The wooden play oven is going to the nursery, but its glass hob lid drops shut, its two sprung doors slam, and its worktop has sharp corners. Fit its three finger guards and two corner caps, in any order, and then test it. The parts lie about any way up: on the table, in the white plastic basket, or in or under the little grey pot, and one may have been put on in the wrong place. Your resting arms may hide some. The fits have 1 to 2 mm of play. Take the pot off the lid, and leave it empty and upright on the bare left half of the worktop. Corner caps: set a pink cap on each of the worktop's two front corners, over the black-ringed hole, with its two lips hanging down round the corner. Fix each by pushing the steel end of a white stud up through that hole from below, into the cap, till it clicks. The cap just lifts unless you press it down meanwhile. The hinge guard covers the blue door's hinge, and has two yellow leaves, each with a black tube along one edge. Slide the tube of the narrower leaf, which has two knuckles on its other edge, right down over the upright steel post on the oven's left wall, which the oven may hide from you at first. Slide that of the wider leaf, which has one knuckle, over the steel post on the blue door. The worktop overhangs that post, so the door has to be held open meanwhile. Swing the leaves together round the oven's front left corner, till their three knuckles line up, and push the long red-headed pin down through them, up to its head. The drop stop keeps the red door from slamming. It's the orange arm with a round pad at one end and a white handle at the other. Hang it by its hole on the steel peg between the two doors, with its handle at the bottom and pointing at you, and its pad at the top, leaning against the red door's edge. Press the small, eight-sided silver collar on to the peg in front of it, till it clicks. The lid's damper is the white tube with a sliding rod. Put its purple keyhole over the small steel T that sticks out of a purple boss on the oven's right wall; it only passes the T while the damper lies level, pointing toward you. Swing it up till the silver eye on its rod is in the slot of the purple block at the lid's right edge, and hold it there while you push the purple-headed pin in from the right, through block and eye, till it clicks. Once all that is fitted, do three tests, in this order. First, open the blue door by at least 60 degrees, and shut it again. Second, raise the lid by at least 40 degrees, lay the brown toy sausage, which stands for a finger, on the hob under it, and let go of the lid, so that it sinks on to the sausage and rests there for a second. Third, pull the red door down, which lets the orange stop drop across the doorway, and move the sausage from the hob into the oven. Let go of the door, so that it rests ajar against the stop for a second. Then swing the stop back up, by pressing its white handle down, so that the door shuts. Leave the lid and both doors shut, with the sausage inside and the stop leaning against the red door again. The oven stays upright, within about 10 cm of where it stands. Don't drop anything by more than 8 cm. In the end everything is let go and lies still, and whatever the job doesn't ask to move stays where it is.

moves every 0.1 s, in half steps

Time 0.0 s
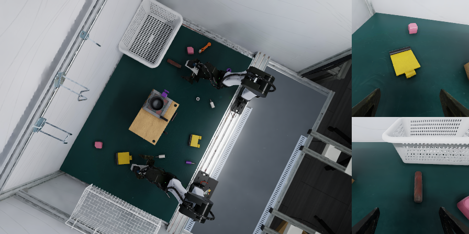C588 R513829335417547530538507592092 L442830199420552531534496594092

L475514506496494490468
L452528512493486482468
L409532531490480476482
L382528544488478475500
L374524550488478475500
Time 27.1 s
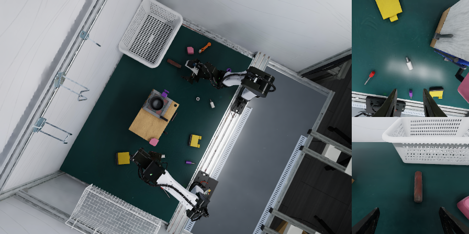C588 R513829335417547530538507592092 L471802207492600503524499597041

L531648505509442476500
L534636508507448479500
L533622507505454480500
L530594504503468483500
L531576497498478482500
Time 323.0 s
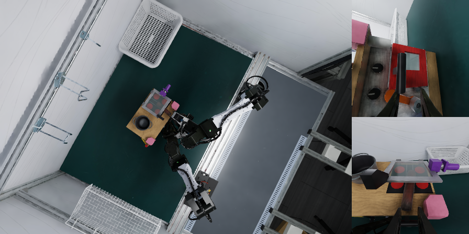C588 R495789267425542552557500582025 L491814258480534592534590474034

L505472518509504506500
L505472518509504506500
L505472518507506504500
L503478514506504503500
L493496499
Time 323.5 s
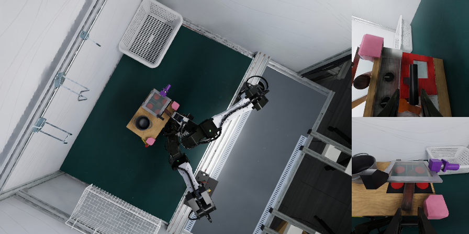C588 R495789267425542552557500582025 L492809262483528594531592478034

L489510492497496500495
L491512492496496499495
L494512492496498499495
L494512492496498499495
L496512493496498499495
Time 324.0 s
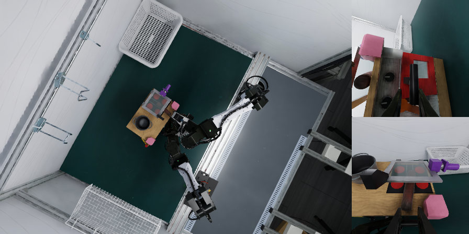C588 R495789267425542552557500582025 L492809262483529594531592478026

L496512493497498500495
L496510496497498500495
L496508496497498500495
L497506497499498501495
L499504499500498500495
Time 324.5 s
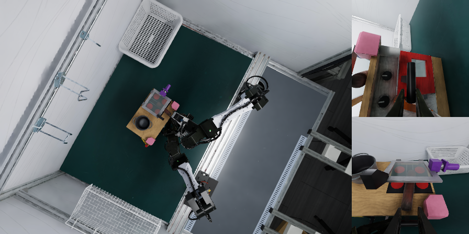C588 R495789267425542552557500582025 L492811261483530594532592476018

L499502499500498500495
L499500499500498500495
L500498500500500500495
L500498500500500500495
L500498500500500500495
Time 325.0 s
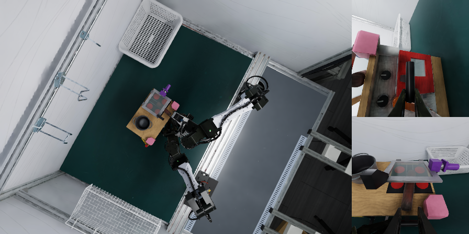C588 R495789267425542552557500582025 L492811261483530594532592476015

L501498499501498501508
L503498497
L507500496
L513502493
L515506490503500500500
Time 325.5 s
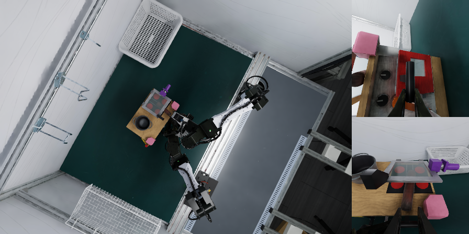C588 R495789267425542552557500582025 L493811261482529594531592477015

L521510487
L524514484503500500500
L524516484
L524520484501498499514
L522520485
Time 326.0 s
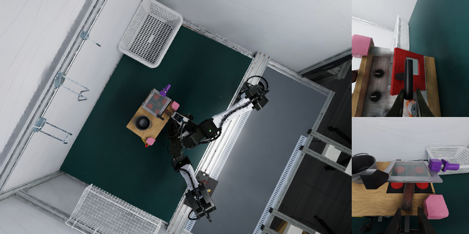C588 R495789267425542552557500582025 L496815257481528594530593478024

L522520488504498499496
L523518494506500500495
L523526497504502499495
L521532495
L520532497503502497495
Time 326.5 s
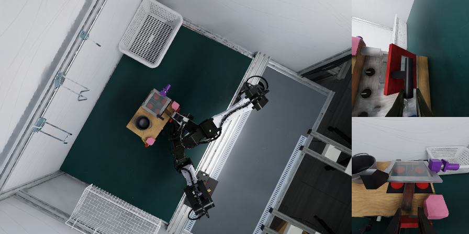C588 R495789267425542552557500582025 L498820255480527594529593479019

L518534498
L517534500501502496495
L514530500501502496495
L513518501503502497495
L511520503501502496495
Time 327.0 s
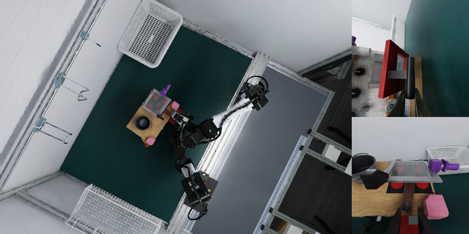C588 R495789267425542552557500582025 L499826254480526594529594480015

L513524501497502494495
L513528501496502493508
L513534501493502493500
L513538501491502492500
L513536501491502492500
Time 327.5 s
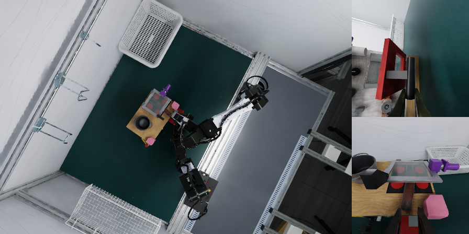C588 R495789267425542552557500582025 L500828254480526594529594480015

L513528501491502492500
L513524501493502493500
L513522501493502493500
L513522501493504493500
L513520501494504492500
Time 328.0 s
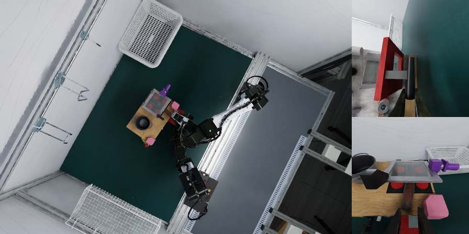C588 R495789267425542552557500582025 L500830254480527594529593480015

L511520500494504492500
L510518501493502493500
L510518501494502494500
L510516501494502494500
L510516501494502494500
L508510500496502496500
L507506501
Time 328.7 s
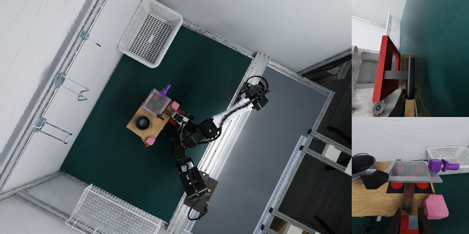C588 R495789267425542552557500582025 L500832254480529593531592478014

L507504501
L507502501
L506498503
L507498501
L506498503
L506498503
L506498503
L504498501
L504498501
L504498501
L504498501
R501502496501516499506 L504498501
R504504490501532499506 L504498501
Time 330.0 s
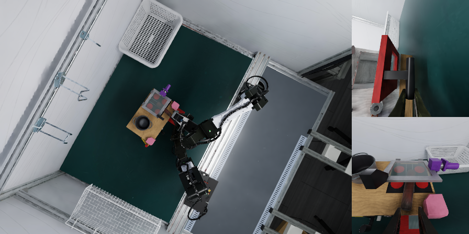C588 R495789267426543552558500582027 L500832254480530593532592477014

R500502489503530500500 L504498501
R506504497504520501500 L504498501
R513502515506512500500 L504498501
R504490513504508504500 L504498501
R492492514504504504500 L504498501
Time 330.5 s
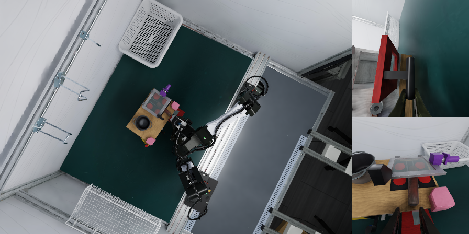C588 R494790263432544558565501576030 L500832254480530593532592477014

R483494517503504506500 L504498501
R478498523503504506500 L504498501
R475504529504504504500 L504498501
R475510534506504503500 L504498501
R476510530 L504498501
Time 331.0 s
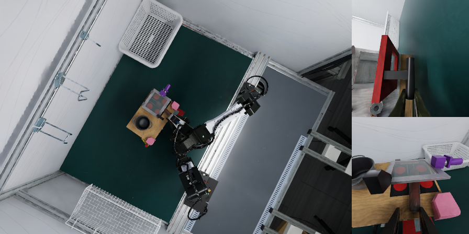C588 R491790265431542558565502576030 L500832254480530593532592477014

R479508524 L504498501
R479510527 L504498501
R479514530 L504498501
R481516531 L504498501
R484516531500504497500 L504498501
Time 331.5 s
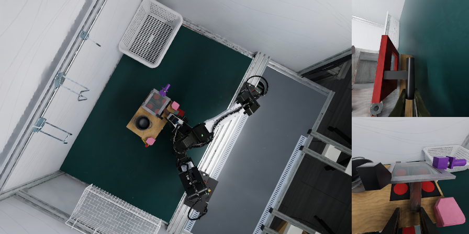C588 R489791266430540559565501576030 L500832254480530593532592477014

R486518531499506496500
R491518530499506496500
R491518527499506496500
R492518526499504496500
R492518523499504496500
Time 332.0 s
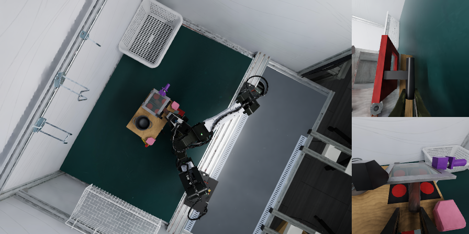C588 R489791267430540559565501576030 L500832254480530593532592477014

R493518521
R492516520
R493516519
R496510507500502497470
R501504490501498499470
